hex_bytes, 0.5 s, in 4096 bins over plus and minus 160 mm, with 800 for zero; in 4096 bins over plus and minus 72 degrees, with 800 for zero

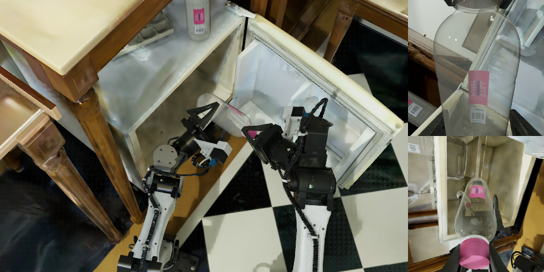R 106 890 455, -65 41 63, 41 90 -16, 29. L 44 940 535, 75 -28 60, 46 87 -16, 70. Camera 1325, 0 89 45, 100 0 0

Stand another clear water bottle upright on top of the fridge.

800800800800800800FFF7F68027FA8027FB7FCDAB
